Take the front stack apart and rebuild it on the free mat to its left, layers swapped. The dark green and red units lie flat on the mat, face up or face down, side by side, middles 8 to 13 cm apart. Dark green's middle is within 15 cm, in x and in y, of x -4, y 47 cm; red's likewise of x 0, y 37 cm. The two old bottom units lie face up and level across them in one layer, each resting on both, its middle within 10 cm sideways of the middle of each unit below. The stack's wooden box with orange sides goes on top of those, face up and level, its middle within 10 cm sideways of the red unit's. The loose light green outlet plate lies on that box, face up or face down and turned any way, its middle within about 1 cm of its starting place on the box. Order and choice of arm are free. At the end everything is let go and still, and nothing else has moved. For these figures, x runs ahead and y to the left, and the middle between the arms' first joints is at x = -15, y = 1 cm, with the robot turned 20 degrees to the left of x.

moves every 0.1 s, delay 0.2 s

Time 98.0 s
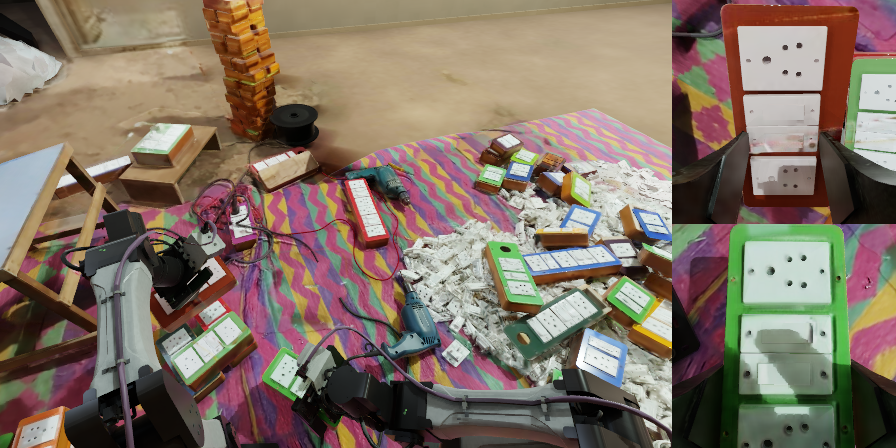C547 R481685305425550542549499587081 L413655351518582554567530432057

L494521503493502492490
L500517507495503492490
L501511507497502493490
L501507507498501494490
L501502506499501495490
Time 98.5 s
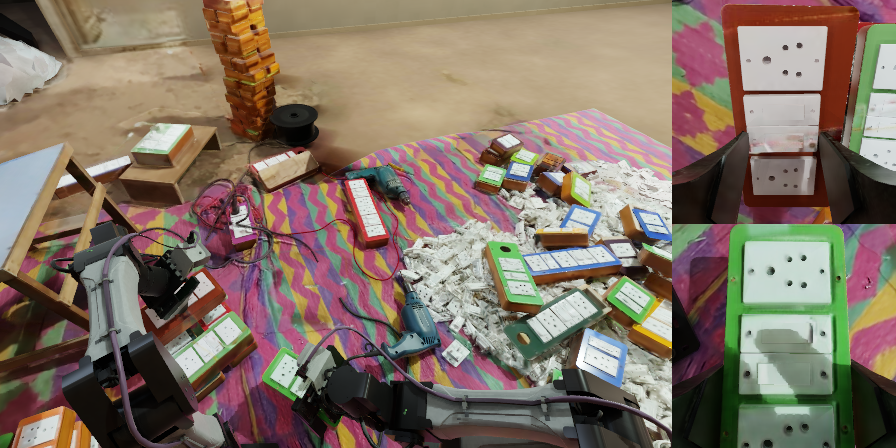C547 R481685305425550542549499587081 L406666349522587544570517431057

L500500506500500495490
L500499507501500496490
L500499507500500496490
L500499507500500496490
L500500508500500495490
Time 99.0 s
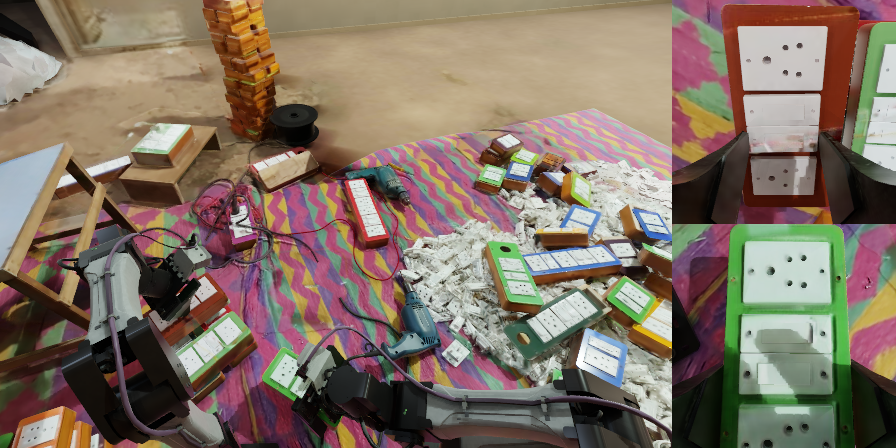C547 R481685305425550542549499587081 L405671349525588539570511430057

L500498507501500496490
L500495507502500496490
L501492506502500497490
L501491506503500497490
L501491506503500497490
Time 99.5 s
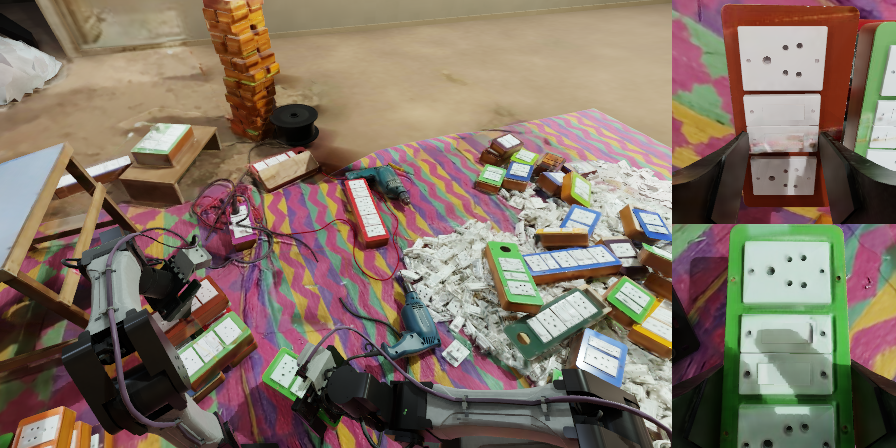C547 R481685305425550542549499587081 L405673350527589537570508429057

L501491505502500497490
L501491506502500497490
L501491505503500497490
L502492504502500497490
L502493504502500497490
L502493504502500497490
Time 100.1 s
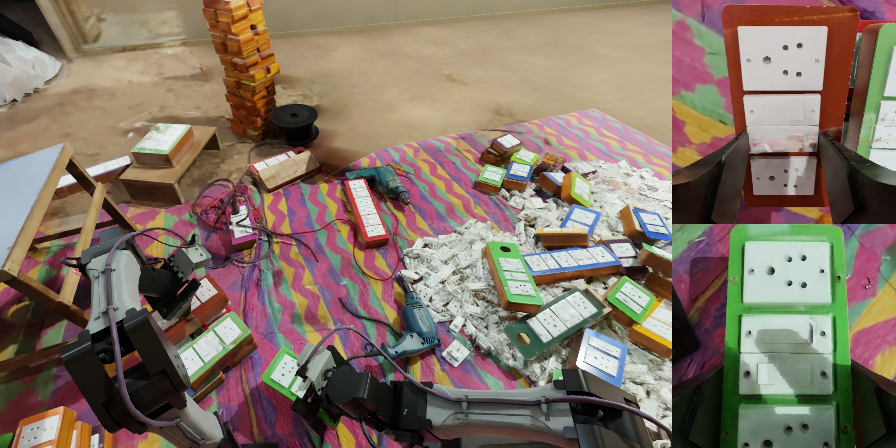C547 R481685305425550542549499587081 L405673350527589537570508429057

L502493504502500497490
L502493504502500497490
L502493504502500497490
L502493503502500497490
L502495501
L502498499
L501499499
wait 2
